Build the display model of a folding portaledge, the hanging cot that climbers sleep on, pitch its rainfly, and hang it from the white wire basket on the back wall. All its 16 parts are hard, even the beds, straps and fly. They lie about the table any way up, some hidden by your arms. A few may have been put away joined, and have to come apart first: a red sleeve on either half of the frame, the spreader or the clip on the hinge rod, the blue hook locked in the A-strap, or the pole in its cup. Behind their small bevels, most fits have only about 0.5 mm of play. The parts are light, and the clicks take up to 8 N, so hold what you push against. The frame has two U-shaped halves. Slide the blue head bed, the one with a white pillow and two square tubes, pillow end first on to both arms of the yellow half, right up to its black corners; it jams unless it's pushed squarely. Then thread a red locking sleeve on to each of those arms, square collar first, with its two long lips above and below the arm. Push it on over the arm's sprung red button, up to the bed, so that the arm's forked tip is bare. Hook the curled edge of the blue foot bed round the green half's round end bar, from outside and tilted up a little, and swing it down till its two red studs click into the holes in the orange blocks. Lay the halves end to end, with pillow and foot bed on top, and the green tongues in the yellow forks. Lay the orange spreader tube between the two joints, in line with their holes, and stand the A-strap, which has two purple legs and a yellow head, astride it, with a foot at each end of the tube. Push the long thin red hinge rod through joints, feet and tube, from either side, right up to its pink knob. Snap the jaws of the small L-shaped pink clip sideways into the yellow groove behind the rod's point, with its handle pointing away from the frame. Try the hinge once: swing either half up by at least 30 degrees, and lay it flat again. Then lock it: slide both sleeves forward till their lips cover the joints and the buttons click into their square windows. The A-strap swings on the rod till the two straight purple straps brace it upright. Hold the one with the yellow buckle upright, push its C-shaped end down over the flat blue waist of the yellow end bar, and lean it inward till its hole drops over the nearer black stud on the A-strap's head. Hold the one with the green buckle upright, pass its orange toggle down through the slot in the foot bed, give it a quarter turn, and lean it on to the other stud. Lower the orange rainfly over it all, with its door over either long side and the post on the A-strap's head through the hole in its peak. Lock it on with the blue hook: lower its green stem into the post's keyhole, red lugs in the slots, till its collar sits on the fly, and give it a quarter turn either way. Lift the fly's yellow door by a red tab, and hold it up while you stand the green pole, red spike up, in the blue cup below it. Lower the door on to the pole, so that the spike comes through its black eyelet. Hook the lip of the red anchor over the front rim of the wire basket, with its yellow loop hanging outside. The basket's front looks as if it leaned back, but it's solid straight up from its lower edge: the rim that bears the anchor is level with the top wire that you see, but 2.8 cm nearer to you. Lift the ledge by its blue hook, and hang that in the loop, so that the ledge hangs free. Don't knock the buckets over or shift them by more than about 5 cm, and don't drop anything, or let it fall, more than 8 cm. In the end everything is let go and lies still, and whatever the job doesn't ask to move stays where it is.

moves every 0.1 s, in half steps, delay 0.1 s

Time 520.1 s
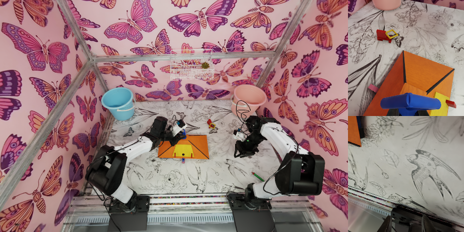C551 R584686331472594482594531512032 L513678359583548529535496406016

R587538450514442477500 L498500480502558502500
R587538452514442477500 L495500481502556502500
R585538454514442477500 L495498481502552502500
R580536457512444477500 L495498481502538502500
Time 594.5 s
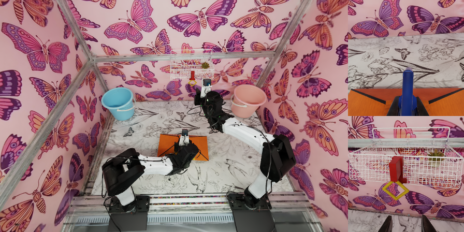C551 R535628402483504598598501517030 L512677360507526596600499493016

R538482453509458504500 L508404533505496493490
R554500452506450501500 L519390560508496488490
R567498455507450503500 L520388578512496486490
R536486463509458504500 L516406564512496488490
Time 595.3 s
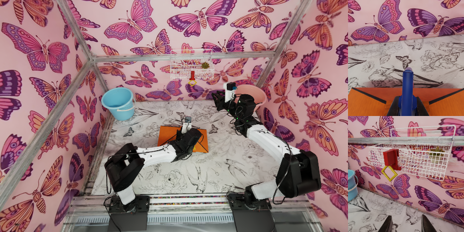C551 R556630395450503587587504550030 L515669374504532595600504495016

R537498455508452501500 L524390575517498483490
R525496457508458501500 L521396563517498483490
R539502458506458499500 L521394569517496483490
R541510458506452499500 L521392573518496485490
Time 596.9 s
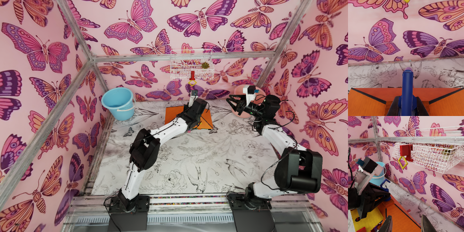C551 R571632388423500564564502577030 L525658407501533594600503498016

L501398528522498484490
L501396530522498484490
L501396530523498484490
L501394530523496484490
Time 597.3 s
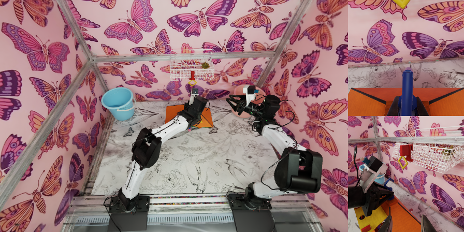C551 R571632388423500564564502577030 L526658410501534594600504498016

L501394530523496484490
L501394526523496482490
L497396519523498482490
L494398513523498484490
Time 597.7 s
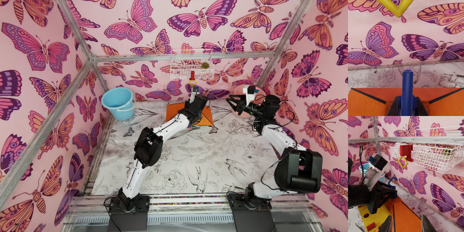C551 R571632388423500564564502577030 L527657413501534594600504498016

L496398513523498484490
L496398513523498484490
L496396513523498482490
L496402511523498482490
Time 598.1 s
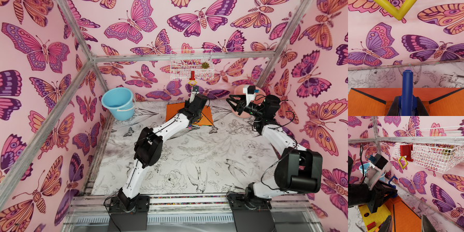C551 R571632388423500564564502577030 L527656413501534594600504498016

L497420507520498484490
L498440502514498489490
L497454496511498492490
L497462496509498492490
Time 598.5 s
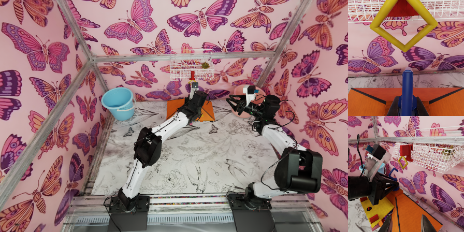C551 R571632388423500564564502577030 L527649415502528596600500498016

L497470494507498495490
L495476495
L497484494
L499492496
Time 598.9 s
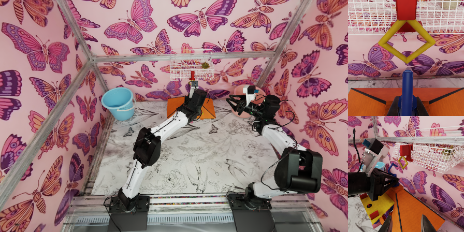C551 R571632388423500564564502577030 L526645415502525597600497499016

L502504498
L502510500
L502512500
L502512500
L502512500
L502512500
L502512500
L502512500
L502510500
L502512500
L502510500
L500508500
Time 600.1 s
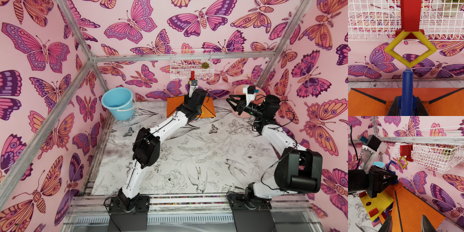C551 R571632388423500564564502577030 L526644415501524597600497500016

L500506500
L502504500
hold
hold
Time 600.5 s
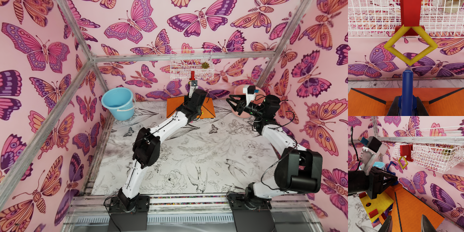C551 R571632388423500564564503577030 L526645415501524597600497500016

hold
L501502508
L502502514
L505502515
L509502519
L509504525
L509514525
L507526529494500503490
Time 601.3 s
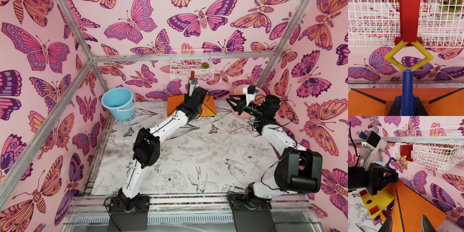C551 R571632388423500564564503577030 L526641416502522598600495499016

L504534532493500505490
L503534528493500505490
L503532528495500505490
L503528528495500505490
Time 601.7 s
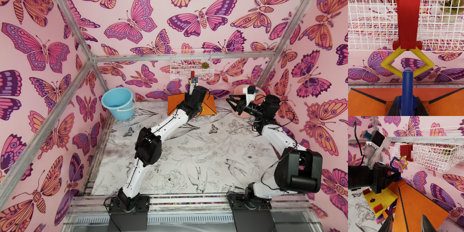C551 R571632388423500564564503577030 L527641418502523597600495500016

L505524526
L505524528
L503526528
L503526526
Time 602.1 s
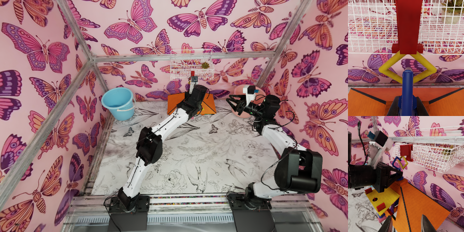C551 R571632388423500564564503577030 L527641420501523597600495500016

L503534526
L503536526
L505540526
L504544524
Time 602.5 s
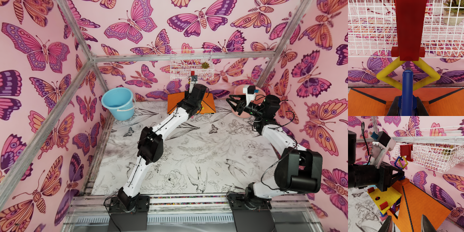C551 R571632388423500564564503577030 L527642422501523597600496500015

L504540520
L500500500500500500490
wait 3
L500508500498500502490
L499514496496502503490
L500518498
L500522498
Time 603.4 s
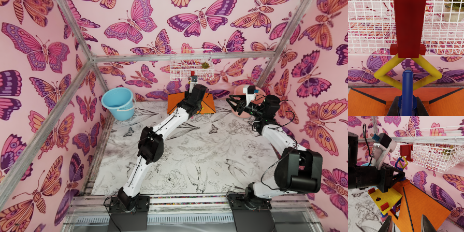C551 R571632388423500564564503577030 L527644422501524597600496500015

L500510500
L500502502
L501498506
L500498512
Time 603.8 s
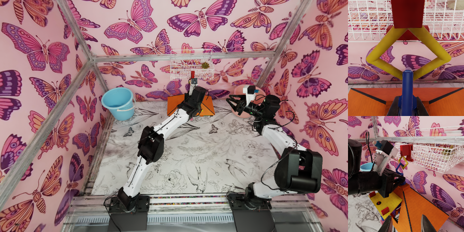C551 R571632388423500564564503577030 L527648422501525597600497500015

L499502514
L499504516
L499508518
L501512518
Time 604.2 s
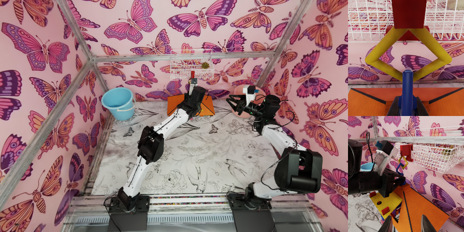C551 R571632388423500564564503577030 L527648423501525597600497499015

L503512518
L503512516
L505512515
L505512515
L505512515
L505512515
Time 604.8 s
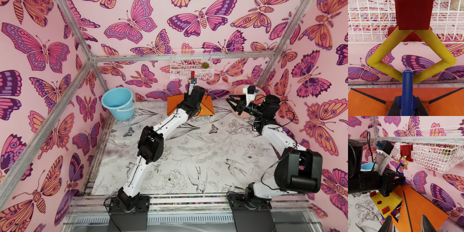C551 R571632388423500564564503577030 L526648423501525597600497499015

L502510514
L501508508
L501502504
L502496500
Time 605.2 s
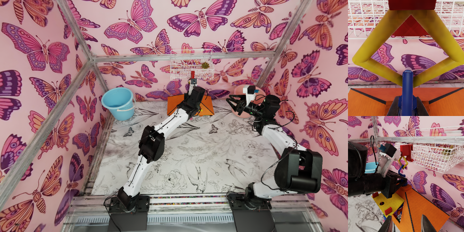C551 R571632388423500564564503577030 L526650425502525597600497499015

L502494500
L502496500
hold
hold
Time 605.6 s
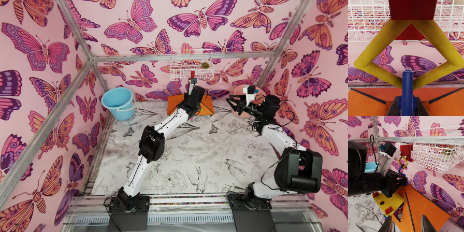C551 R571632388423500564564503577030 L527649425502524597600497499015

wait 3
L504506497
L507508495
L507510495
L507512495
L503512495
L501512496
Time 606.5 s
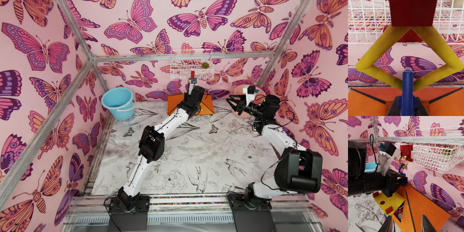C551 R571632388423500564564503577030 L527649425502524597600496499015

L501514496
L499516496
L499516496
L500516498
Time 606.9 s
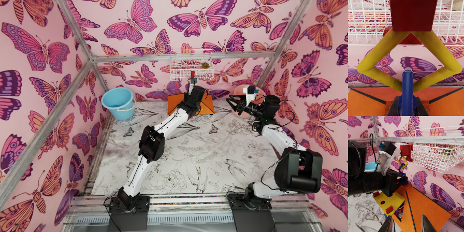C551 R571632388423500564564503577030 L527648425502523597600496499015

L499514496
L499508496
L500506498
hold
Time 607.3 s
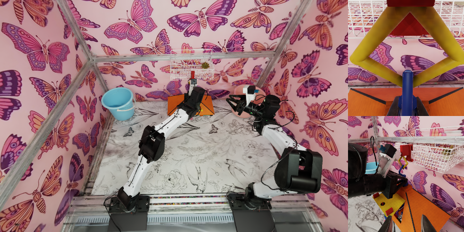C551 R571632388423500564564503577030 L527650425502524597600496499015

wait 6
L500504498
L500508498
L500508498
L500508498
L499508496
L500508498
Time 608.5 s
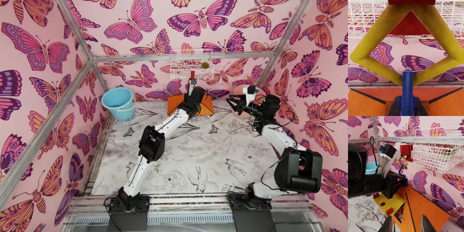C551 R571632388423500564564503577030 L527650425501523597600496500015

L499508496
L497508496
L497508496
L497508496
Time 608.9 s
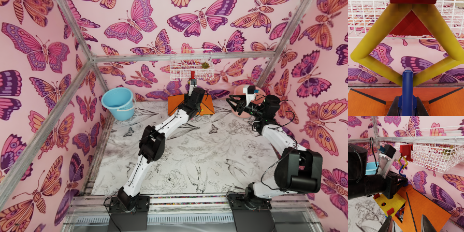C551 R571632388423500564564503577030 L527650425501522598600495500015

L497508496494502503490
L497508496494502503490
L497508496494502503490
L499508496
L500510498
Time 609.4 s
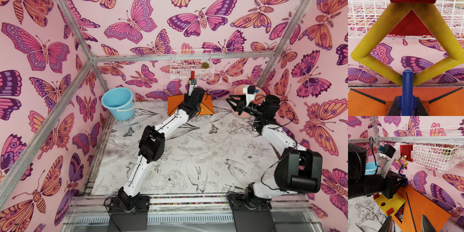C551 R571632388423500564564503577030 L527650425501523597600496500015

L500510500
L500510500
L500508500
L500508500
L500508500
L500508500
L500508500
L500508500
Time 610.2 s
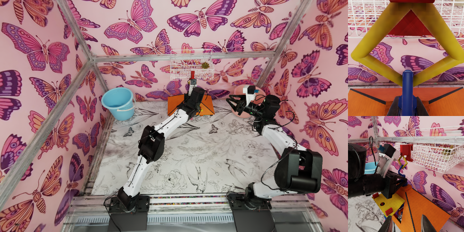C551 R571632388423500564564503577030 L527650425502523597600496499015

L500508500
L500508500
L500508500
L500508500
L500508500
L500508500
L500508500
L500506500
L498506502498500502528
L497506505498500502528
L497504505500500502520
L503490506
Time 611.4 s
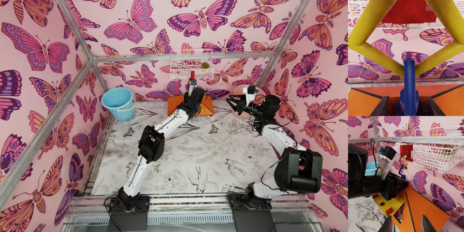C551 R571632388423500564564503577030 L526652424501526596600498499041

L505486505507500495500
L505480507507500495500
L505476493507500495500
L506474479507500495500
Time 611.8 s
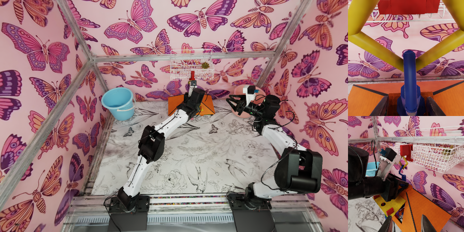C551 R571632388423500564564503577030 L526653424501527596600499499042

L505470460507500495500
L503464447507500495500
L505458436507500495500
L503452435509498492500
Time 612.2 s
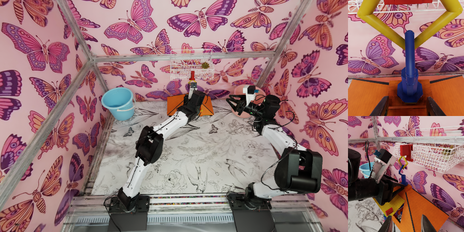C551 R571632388423500564564503577030 L526654418502528596600500498042

L499446429510496490500
L496444430510496490500
L495446436510496490500
L497454458510496490500
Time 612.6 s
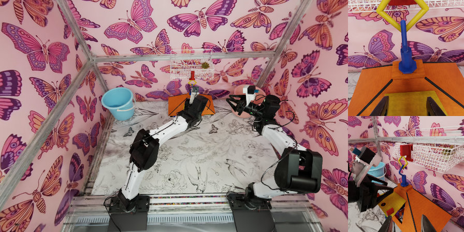C551 R571632388423500564564503577030 L527650406503528596600500497042

L494462469509494492500
L495470472507494493500
L495476470507494495500
L497474470507496495500
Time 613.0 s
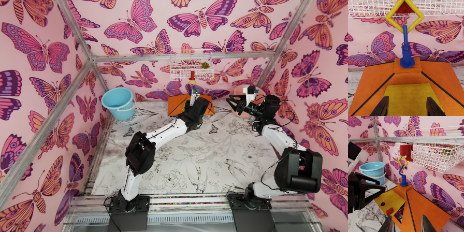C551 R571632388423500564564503577030 L526647400502527596600499498042

L497470474507496495500
L496468480507496493500
L497470482507496493500
L495476481505496495500
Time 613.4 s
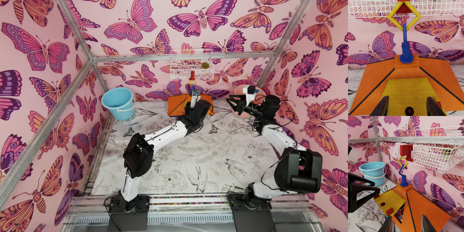C551 R571632388423500564564503577030 L527646397502526596600499498042

L496478480505496495500
L497480484505498495500
L496482491505498495500
L495482497503496495500
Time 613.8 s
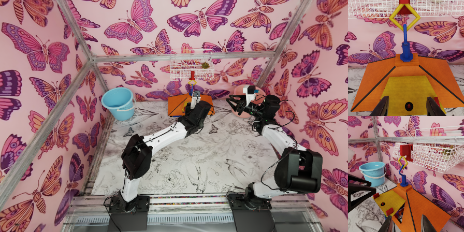C551 R571632388423500564564503577030 L526645394502526597600499498042

L498480498505496495500
L498480498505496495500
L498480498505498495500
L500480500505498495500
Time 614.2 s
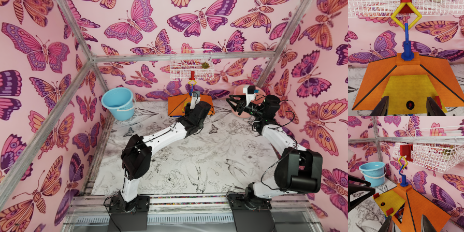C551 R571632388423500564564503577030 L526645394502526597600499499042

L502482500505498495500
L502484500
L502488500
L500490502
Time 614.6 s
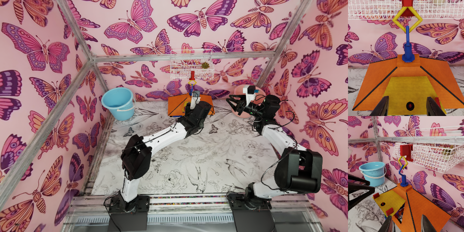C551 R571632388423500564564503577030 L526644394501525597600498500042

L500492502
L500494502
L500494500
L500496500
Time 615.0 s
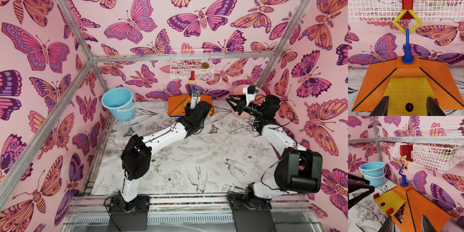C551 R571632388423500564564503577030 L526643394501524597600497500042

hold
hold
hold
hold
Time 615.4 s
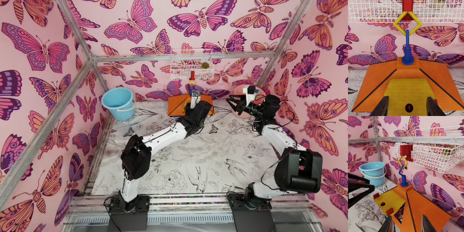C551 R571632388423500564564503577030 L526642394501524597600496500042

hold
hold
hold
hold
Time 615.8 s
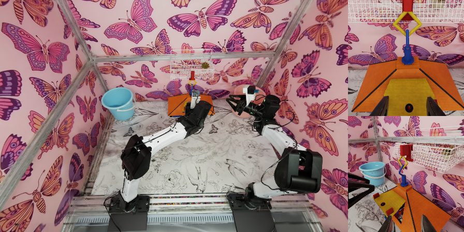C551 R571632388423500564564503577030 L526642394501524597600496500042

hold
hold
hold
hold
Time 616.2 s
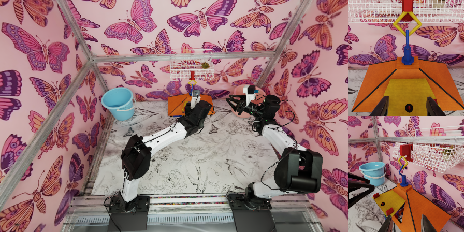C551 R571632388423500564564503577030 L526642394501524597600496500042

hold
hold
hold
hold
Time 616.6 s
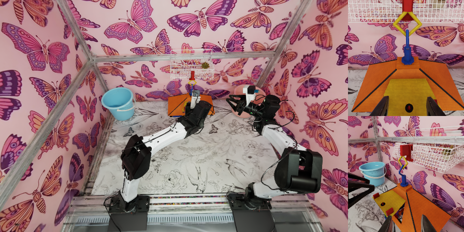C551 R571632388423500564564503577030 L526642394501524597600496500042

done
